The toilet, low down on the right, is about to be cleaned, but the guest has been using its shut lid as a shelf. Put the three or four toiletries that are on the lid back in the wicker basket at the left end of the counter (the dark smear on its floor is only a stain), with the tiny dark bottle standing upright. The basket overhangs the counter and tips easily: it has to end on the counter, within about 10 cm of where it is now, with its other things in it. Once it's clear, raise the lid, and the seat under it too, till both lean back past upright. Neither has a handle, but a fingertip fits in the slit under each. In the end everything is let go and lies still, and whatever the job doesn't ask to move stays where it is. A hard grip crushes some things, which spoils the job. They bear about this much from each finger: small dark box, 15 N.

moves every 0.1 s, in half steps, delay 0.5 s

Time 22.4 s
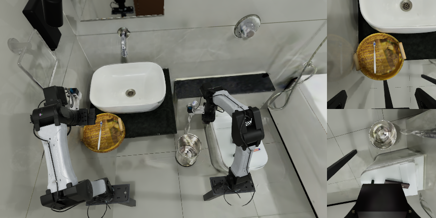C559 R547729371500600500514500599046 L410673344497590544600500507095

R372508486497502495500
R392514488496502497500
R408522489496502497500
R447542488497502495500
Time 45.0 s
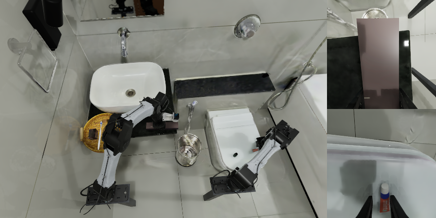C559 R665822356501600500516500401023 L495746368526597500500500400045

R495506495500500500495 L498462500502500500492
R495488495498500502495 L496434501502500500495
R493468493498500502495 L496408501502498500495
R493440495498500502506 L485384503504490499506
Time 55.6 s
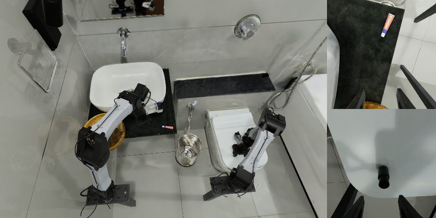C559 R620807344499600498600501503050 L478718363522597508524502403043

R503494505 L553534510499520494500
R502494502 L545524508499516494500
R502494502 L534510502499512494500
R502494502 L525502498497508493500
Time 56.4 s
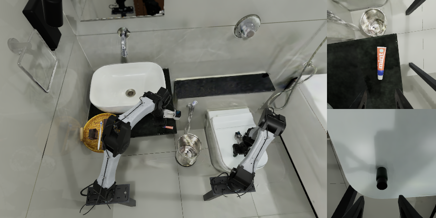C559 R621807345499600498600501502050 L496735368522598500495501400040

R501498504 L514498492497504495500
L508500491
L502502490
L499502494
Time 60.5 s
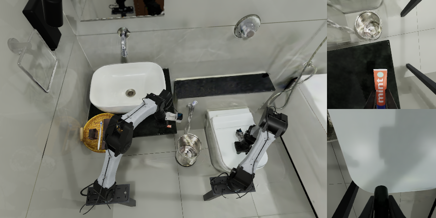C559 R618792348501600501600499507022 L493731365524597498498498400013

R398372512491448502500 L379434496508468499500
R401370516492448501500 L379436494510468500500
R403366521494448501500 L378442489508470499500
R399368518494448501500 L375448483508472501500
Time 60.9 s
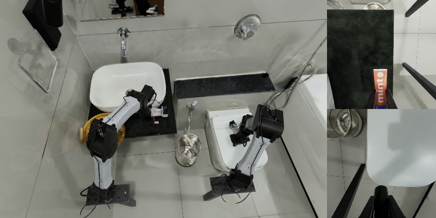C559 R603773355501600502595498531022 L472725363524597501517496402013

R396370513492448501500 L375454481508474501500
R389378506492446501500 L376460475508476501500
R386382503492446499500 L379466471508480501500
R378394500494448499500 L380472468508482501500
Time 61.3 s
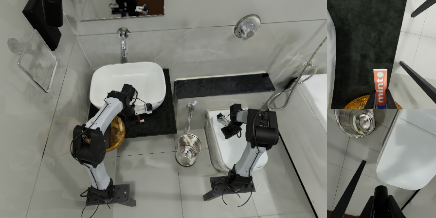C559 R586754362501600502583498556022 L453719362523597506536497407013

R374400499494450499500 L384476466508484501500
R369422494492452499500 L400496469508488501500
R365446491491454496500 L417512474508492501500
R361474482489458494500 L450528487510500500500
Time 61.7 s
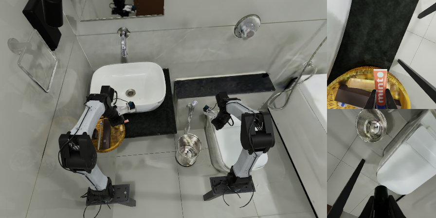C559 R569739367500600501566499575022 L435718360522597510550497414013

R359488480491462494500 L471534501514504501500
R361496482493466497500 L487526514516506503500
R362500487494470497500 L492518521516506503500
R372504488496476497500 L493502525516504501500
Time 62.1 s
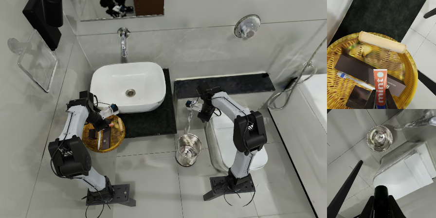C559 R546726371499600504544497590022 L417721353520597510561495421013

R380508488496478497500 L494492521514504501500
R407522487496482497500 L495488515510504500500
R427534488496486497500 L496486511508504499500
R463548489495492495500 L496486509506504499500
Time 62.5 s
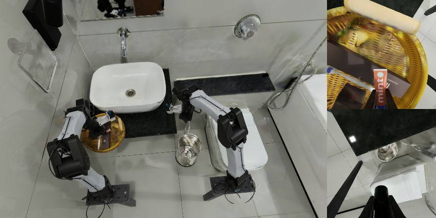C559 R517726370500600501521499598022 L414729351520597511561496421013

R483554493496496497500 L496486509506504499500
R494550497 L496486509506502499500
R496546501 L497486507
R493536503 L497488507
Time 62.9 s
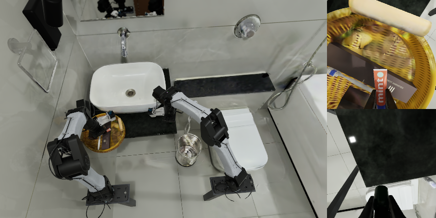C559 R501730369500600501511499599022 L414730352519597513561498421013

R491528506 L499488508
R493518505 L499490506
R496516501 L499492504
R496516501 L500494500
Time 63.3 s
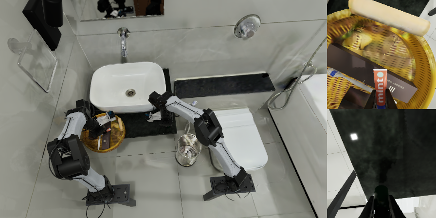C559 R500739367503600498510502600022 L414730352520597513560498420013

R496516501 L500496500
R496516501500500500537
R496516501500500500537
R496512501500500500521
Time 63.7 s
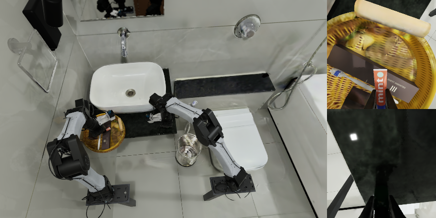C559 R500741368502600499510501600022 L413729353520597515560499420013

R498506498
hold
hold
R501498496
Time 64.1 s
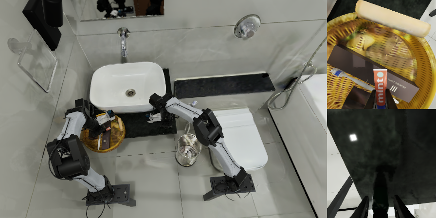C559 R499742368501600500510500600057 L413728354520597515560500420013

hold
hold
hold
hold
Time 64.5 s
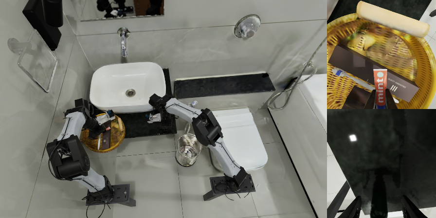C559 R499743368502600499510501600057 L413728354520597515560500420013

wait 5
R500478498 L496514499500496500500
R500460498 L492526499500492500500
R500432498 L492540499500492500500
R498406502 L494548499500494500500
R524394500503512505500 L495548505
R553388498504524503500 L495548507
R598408496504542503500 L495544505
R634428501506558503500 L495544503
R655454507505568505500 L498536502
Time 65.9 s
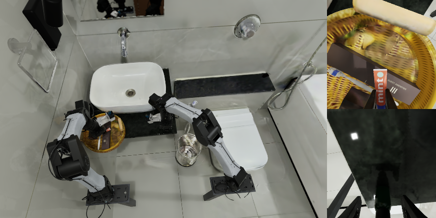C559 R499737367503600498510502599057 L413732353520597516561501421013

R651468518511572506500 L498528502
R640478522515574509500 L498524500496496499517
R637482519517574509500 L499522496494496499517
R636490515519576510500 L499522494494496499511
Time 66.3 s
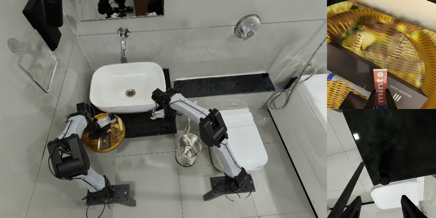C559 R516727364505600495529504595057 L413736353519597518561502421013

R636496511521576510500 L499522494492498499500
R633506504522576512500 L499500494494498499500
R632514502524576513500 L499474496
R628522499526576513500 L498442500
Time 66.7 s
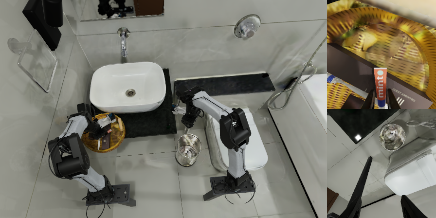C559 R543727363505600492564503577057 L413736354519596519562503421029

R626528499528576513500 L495418503
R623536496530574514500 L493398503
R622540498532574514500 L493388497
R621546496534572512500 L498380489500502500500
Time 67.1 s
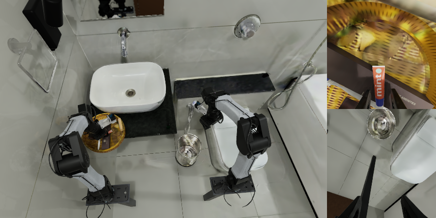C559 R568731358501600494590502544057 L413738353520597515562499422029

R622548498535572511500 L505376485498506500500
R624550499537570509500 L552404485496516499500
R628550501537570507500 L594432485496524499500
R632554500538570505500 L633464484494532499506
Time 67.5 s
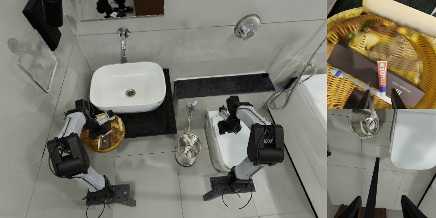C559 R587739350496600499600504508057 L412727355519597517563501422029

R635560495534568504500 L642478490496532501506
R638562491534568504500 L634480501500528502507
R642562492534568502500 L629482506504526503500
R640566489536568503500 L626484513506524503505
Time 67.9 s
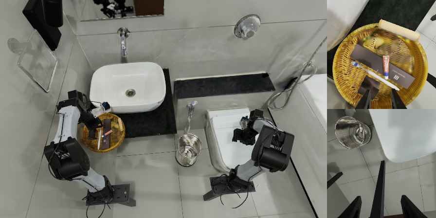C559 R609751341492599511592511462057 L419713356521597515556501417030

R643568488538566503500 L627492517504524503500
R646572491546564504508 L626500523504524503500
R648574491552564504508 L625502525504526503500
R634580488560558505512 L623508527506526501505
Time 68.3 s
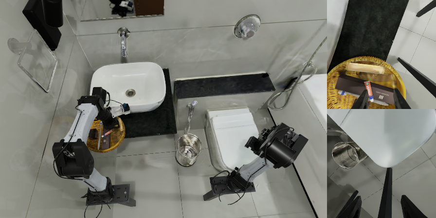C559 R626762333492598520572520433057 L440712355524597509541499409038

R618584487566552506508 L621512529506526501505
R598586488574542508514 L613522529506526501500
R585584489578536506510 L608528532506526501500
R572582493582530505513 L595536534506526501500
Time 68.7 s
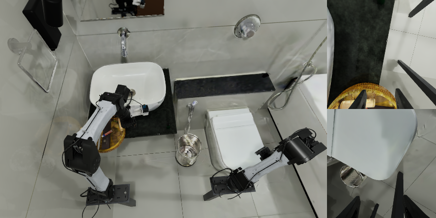C559 R643778325494593535539535415065 L462713357525597504525498403041

R562580495583526503509 L589540535506526501500
R548572505577520500509 L573540534506526499500
R537564511572514497500 L564538530506526499500
R523548519560508493500 L549528523506522499500
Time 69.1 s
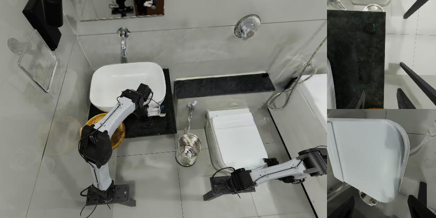C559 R656797319498579561508561421081 L482718360525597500510497401045

R516536523552504493500 L541520520506520499500
R506520521542502494500 L528506513507514497500
R507514518536500494500 L519498508507512497500
R506498511525500495500 L513494505506508499500
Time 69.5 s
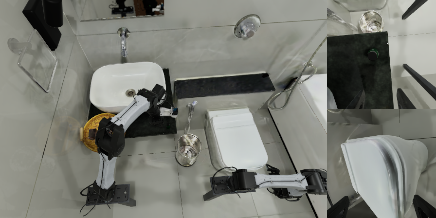C559 R664818316507553585493585448093 L495727365524597497498497400045

R507490507519500495500 L511494504504508499500
R503482505515500495500 L512494502504508499500
R504484503511500494500 L511494504504506499500
R504488501509500494500 L510496502504506499500
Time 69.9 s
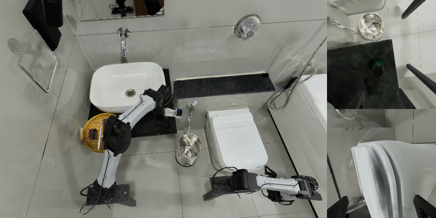C559 R664825319509538592493592462093 L498730366524597497494498400045

R504488501509500494500 L506498501
R504490501507500493500
R502494500505500495500
hold
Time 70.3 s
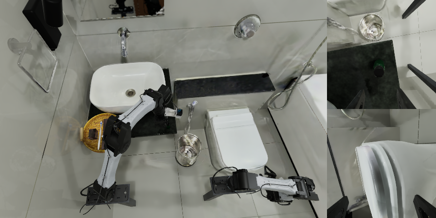C559 R664825320508536593493593465093 L498729367525597497492499400045

hold
hold
hold
hold
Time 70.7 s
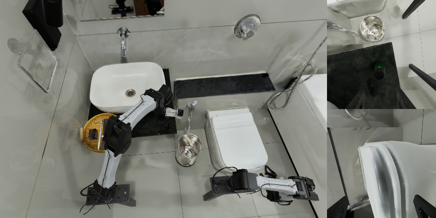C559 R665823320509532594494595469093 L499729366525597498490500400045

hold
R498502510 L512508500
R496504520 L526516501
R493504529 L526536501
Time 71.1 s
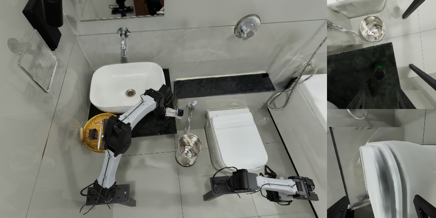C559 R664824320509531595495595469093 L499729366525597498490500400045

R493504535 L521550498
R495504538 L508558499
R500504535 L498564498
R502502533 L498560500498496502495
R504502531 L498552500498496502495
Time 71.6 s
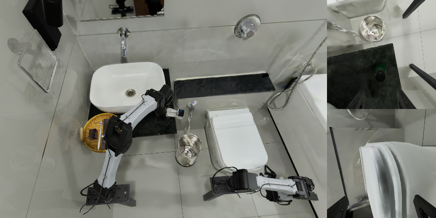C559 R664824322509531595496595469093 L502732367525597498488501401045

R506502521 L500532502498496500492
R508504510498504502500 L498520498498496500492
R507494503498506502500 L497512495498496500492
R506484503498506502500 L495510493498496502492
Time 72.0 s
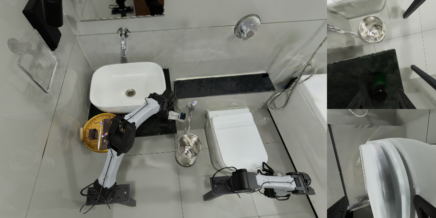C559 R662824327509530595496595470093 L502739366525597497488500401044

R505476505 L495508493496496501492
R513466506 L495506493496496501492
R523466506 L495506493496496501492
R535466507499500494500 L495506493498496502492
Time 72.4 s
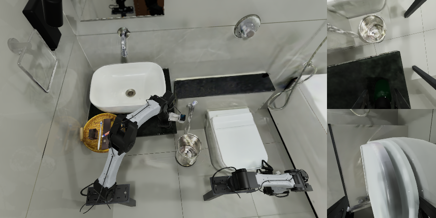C559 R662824330509530595496595470093 L503743367525597498488501401031

R539466507499500494500 L497504495498498502492
R539466507499500494500 L497504495498498502495
R539466507499500494500 L497486495498500502495
R539466507501500494500 L497466495498500502506
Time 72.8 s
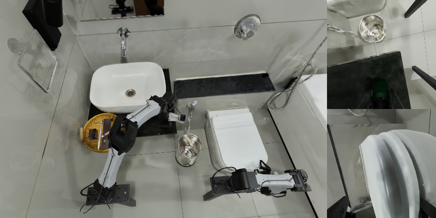C559 R658824329510531594492595469094 L503743367525597498489501401023

R537470507501500492500 L495440495
R533474506502498490500 L494412497
R526478505504498489500 L485390503503498496500
R516486503504498491500 L473380503505496497500
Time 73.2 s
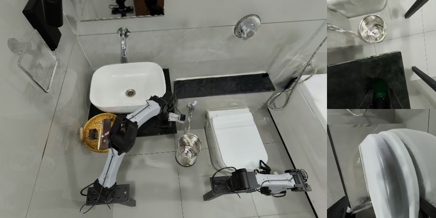C559 R658823329510532594490594468094 L503743367525597498490501400022

R514486503504498491500 L442382493505492497500
R514486503504498491500 L419380497507490495500
R514486503504498491500 L395392497507486495500
R514486503504498491500 L384414491507486495500
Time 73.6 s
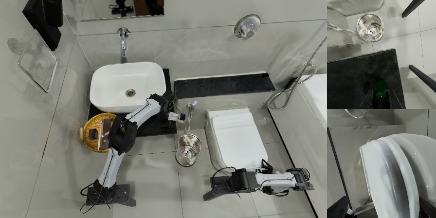C559 R661822330510533594490594468094 L502737366523597496491498400022

R514486503504498491500 L381434486505488497500
R513488505503498493500 L383444486505490497500
R512488502503498493500 L388442491507492495500
R510490502503498494500 L388442491509492496500
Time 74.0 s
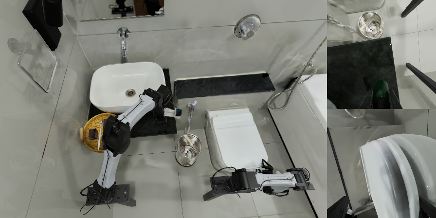C559 R661822330510533594490594468094 L492725366524597498498498400022

R506494501 L386444487509494496500
L387448485509494496500
L387454483507494495500
R496504501 L387460483507496495500
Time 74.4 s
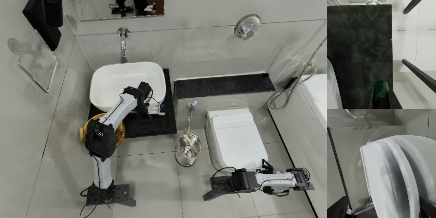C559 R662821330511532594492594468094 L471721364523597499509497400022

R496504501 L389470483507498495500
R496504499 L391476482507498495500
R496504499 L412498484507500495500
R496504499 L431516487509504496500
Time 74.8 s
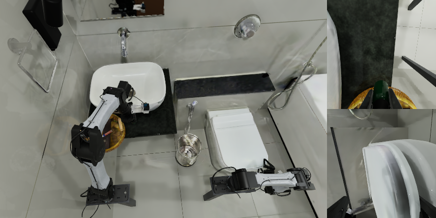C559 R663820330511531594494595469095 L448717363522597502520498402022

R494504499 L463530493509508496500
R494504499 L485534505513508496500
R494504499 L499524516517508497500
R496504499 L503518519517508497500
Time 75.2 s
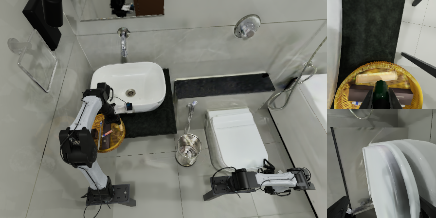C559 R663820330511531594495595469095 L431718361522598503528497404022

R496504499 L504500521515508497500
R496504499 L504488521515506497500
R496504499 L505482517511506496500
R496504499 L506482513509506496500
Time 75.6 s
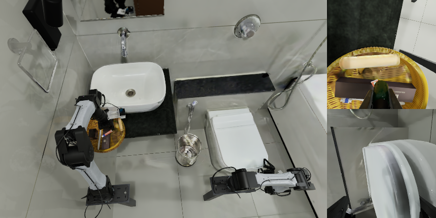C559 R663820330511531594495595469095 L425728357522597501528494404022

R496504499 L506482509509506496500
R494504499 L506482509509506496500
R496504499 L504484509507504495500
R496504501 L503484507507504497500
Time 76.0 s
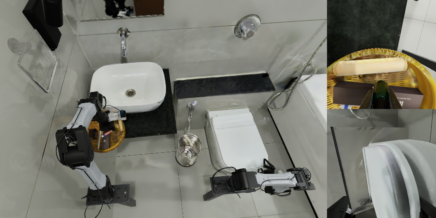C559 R664820330511531594495595469095 L425729359522597503527497404022

R496504499 L501484506506502499500
R496504499 L499486506
R496504499 L499488506
R496504501 L497492506
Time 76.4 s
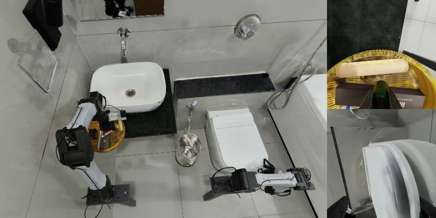C559 R664820330511531594495595469095 L426729359524597504525498403022

R496504501 L497496504
R496504499
R496504499
R496504499
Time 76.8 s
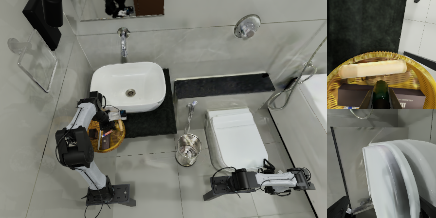C559 R664820330511531594495595469095 L426727360524597506524500403022

R495486507 L498518500
R495470513500502502500 L498536500
R496448520500504502500 L498554498
R501426527500506502500 L499570494
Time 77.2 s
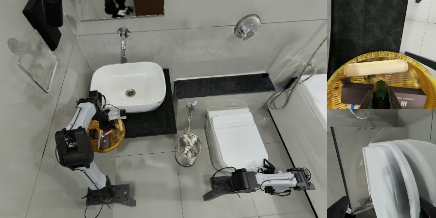C559 R664820330511531594495595469095 L426727360524597507524501403022

R504408533500508502500 L499572494
R504398542500508502500 L498572498
R505390548502508500500 L500568498
R509388552504508501500 L499562496494500499500
R509388550506508499500 L499548494494500499500
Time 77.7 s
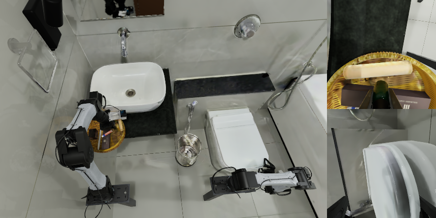C559 R664813331515534593495594467095 L426731360524597508524502403022

R510388545506510499500 L499540492492500499500
R510388543507512497500 L502534490492500499500
R512390543505512497500 L503532486490500498500
R512392547505512497500 L503532486490500498524
